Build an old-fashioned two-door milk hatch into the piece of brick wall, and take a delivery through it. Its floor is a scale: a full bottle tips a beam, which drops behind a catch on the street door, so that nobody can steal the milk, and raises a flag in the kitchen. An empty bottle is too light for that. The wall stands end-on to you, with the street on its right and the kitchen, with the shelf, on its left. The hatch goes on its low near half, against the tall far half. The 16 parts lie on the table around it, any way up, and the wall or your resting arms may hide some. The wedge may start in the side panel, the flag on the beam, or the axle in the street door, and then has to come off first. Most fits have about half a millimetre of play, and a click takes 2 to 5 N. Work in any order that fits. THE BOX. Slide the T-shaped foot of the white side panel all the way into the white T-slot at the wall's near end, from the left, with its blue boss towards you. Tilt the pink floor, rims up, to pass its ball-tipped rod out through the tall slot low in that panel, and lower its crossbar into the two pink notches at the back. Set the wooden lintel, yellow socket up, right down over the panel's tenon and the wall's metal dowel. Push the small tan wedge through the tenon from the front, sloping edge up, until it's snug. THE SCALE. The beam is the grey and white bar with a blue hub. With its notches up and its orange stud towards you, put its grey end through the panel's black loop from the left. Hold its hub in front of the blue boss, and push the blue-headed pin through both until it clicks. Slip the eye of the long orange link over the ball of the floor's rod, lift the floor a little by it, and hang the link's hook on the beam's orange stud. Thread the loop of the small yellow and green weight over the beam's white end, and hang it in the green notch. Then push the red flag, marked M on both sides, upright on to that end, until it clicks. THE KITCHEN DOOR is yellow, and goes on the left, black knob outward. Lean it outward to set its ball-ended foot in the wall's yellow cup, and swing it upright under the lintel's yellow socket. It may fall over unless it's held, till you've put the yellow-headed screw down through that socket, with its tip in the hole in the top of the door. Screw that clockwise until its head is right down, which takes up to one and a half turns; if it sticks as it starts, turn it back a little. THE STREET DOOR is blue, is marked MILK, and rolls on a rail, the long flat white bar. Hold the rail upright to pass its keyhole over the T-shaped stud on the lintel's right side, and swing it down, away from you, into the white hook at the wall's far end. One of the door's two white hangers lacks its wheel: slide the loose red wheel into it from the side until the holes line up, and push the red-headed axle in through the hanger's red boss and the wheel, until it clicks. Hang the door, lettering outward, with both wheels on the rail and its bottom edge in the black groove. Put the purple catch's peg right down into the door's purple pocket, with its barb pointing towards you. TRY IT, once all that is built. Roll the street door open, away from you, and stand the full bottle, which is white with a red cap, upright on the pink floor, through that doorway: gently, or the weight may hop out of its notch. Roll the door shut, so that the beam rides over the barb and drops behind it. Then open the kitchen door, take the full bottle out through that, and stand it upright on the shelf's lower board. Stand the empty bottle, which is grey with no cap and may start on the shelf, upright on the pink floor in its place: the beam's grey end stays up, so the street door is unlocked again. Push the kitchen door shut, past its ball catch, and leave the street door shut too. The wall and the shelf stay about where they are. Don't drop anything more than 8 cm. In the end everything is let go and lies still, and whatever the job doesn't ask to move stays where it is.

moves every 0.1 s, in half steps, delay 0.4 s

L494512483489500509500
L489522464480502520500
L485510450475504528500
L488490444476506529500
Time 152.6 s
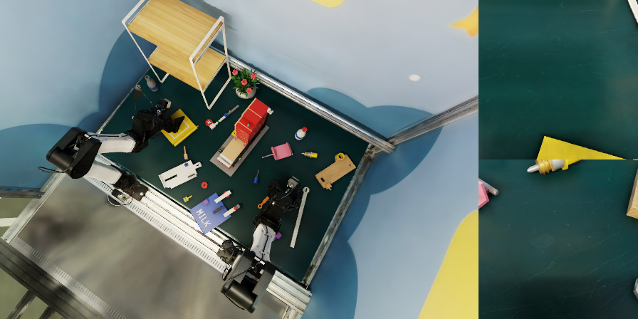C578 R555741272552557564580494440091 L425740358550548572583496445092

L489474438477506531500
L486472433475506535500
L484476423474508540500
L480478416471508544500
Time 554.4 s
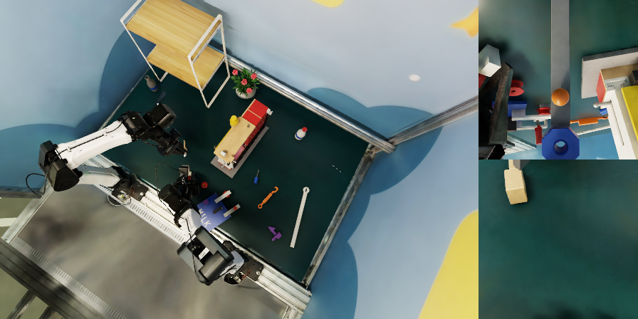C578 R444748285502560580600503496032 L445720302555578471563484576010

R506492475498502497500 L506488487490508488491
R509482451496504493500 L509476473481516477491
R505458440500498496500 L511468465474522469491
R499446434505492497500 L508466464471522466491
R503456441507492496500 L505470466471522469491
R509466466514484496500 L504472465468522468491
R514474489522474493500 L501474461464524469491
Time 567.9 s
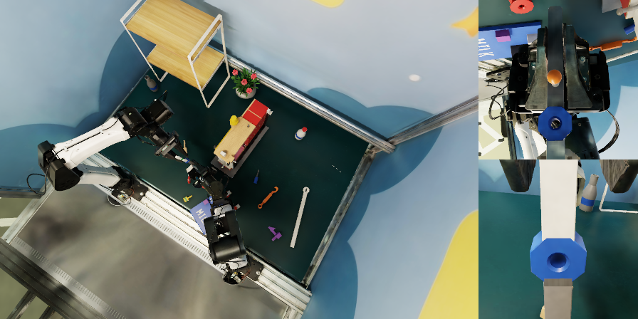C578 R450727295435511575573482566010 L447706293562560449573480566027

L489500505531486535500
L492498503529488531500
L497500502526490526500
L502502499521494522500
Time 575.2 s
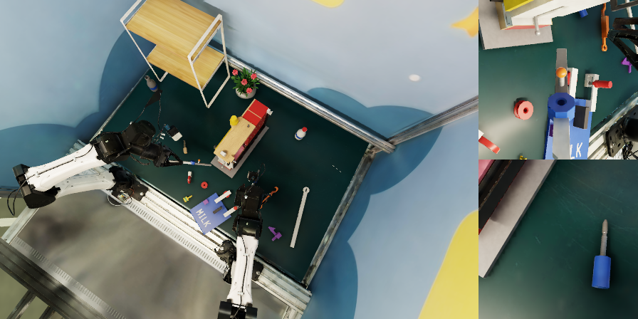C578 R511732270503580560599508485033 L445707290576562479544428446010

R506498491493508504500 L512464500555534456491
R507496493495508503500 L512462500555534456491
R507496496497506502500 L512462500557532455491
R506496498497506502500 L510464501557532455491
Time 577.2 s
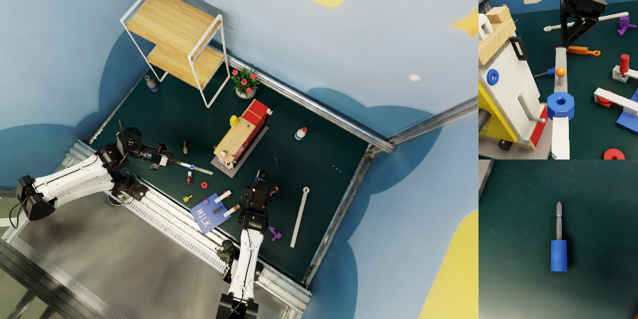C578 R517732268508586550596507472033 L446706289593528475468522408010

L500466496564518459491
L498466497564516459491
L498468497564516459491
L498474497562514460491
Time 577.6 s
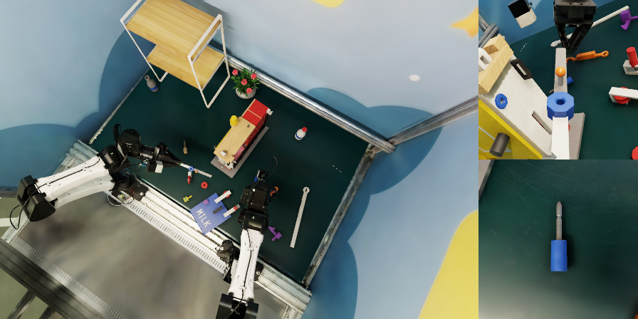C578 R517732268508586550596507472033 L446706289594522474466548419010

L499474498562514460491
L499474498564514459491
L499472498564512459491
L499472498565512461491
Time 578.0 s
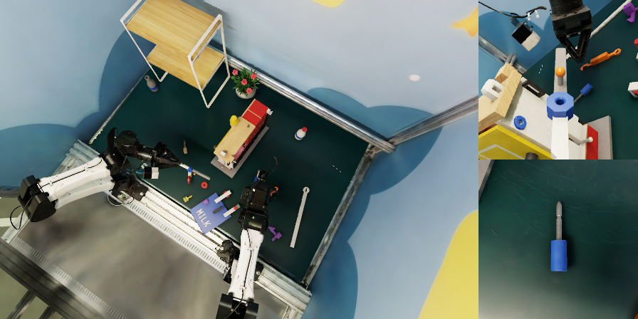C578 R517732268508586550596507472033 L445704288595515472470572437010

L500472500565512461491
L503474505564510459491
L503478508564510459491
L509484518562510460491
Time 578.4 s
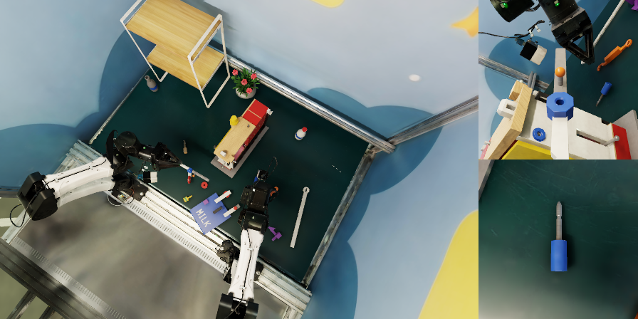C578 R517732268508586550596507472033 L445704288595509470478588459010

L515482528561510461491
L526492545544508472491
L534492557531506478491
L539486561521504482491
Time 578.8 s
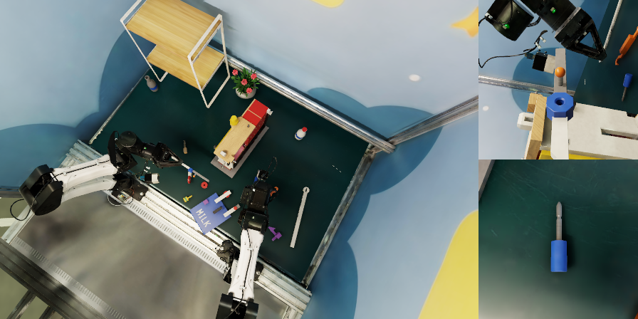C578 R517732268508586550596507472033 L446704289595505468488597480010

L535486556518502484491
L527486547516502488491
L523488540514502489491
L520490535511502491491
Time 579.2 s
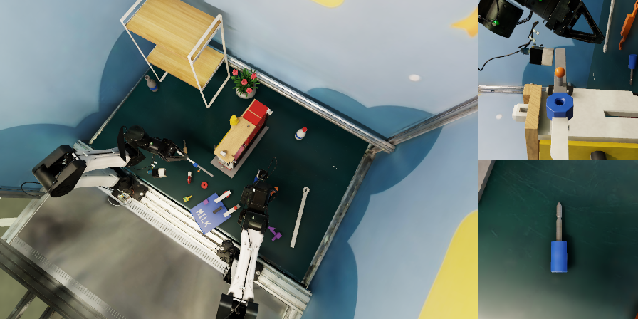C578 R517731268508586551596507472033 L450709295594503466494600494010

L517492530507502493491
L514492526507502493491
L511490524507502493491
L511492524508502495491
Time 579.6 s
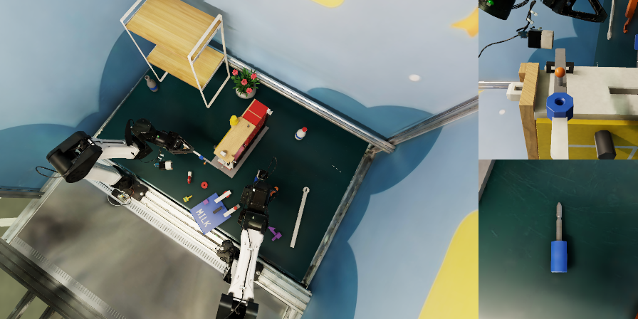C578 R517731268508586551596507472033 L455711303594502466497600497010

L509492522507502496491
L511492521507500496491
L509496518
L507498515
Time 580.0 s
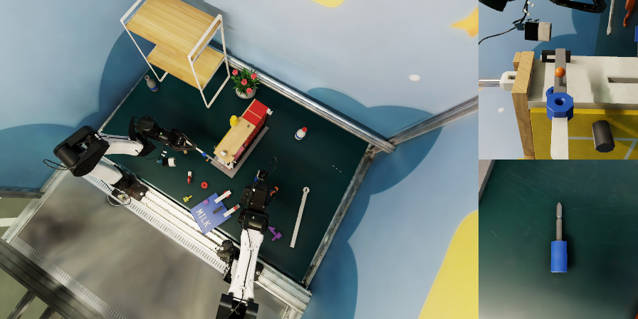C578 R517731268508586551596507472033 L457712307594502466497600498010

L506496513
L503494512
L503494512
L503494512
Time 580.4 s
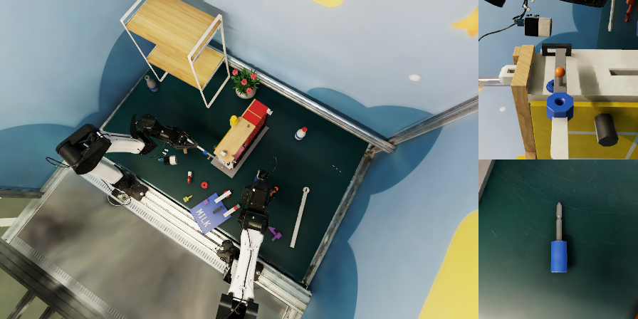C578 R517731268508586551596507472033 L458712308594502466498600499010

L504494510
L502496503
hold
hold
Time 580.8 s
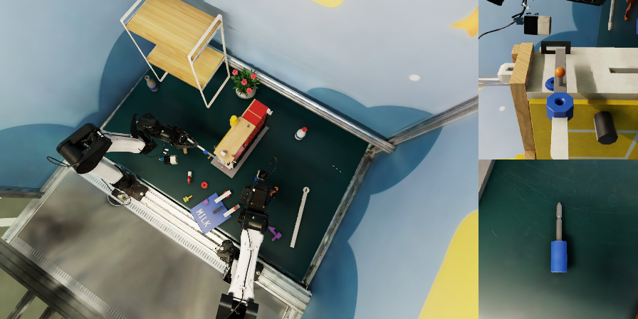C578 R517731268508586551596507472033 L459712309594502466498600499010

hold
hold
hold
R504516526508500497500
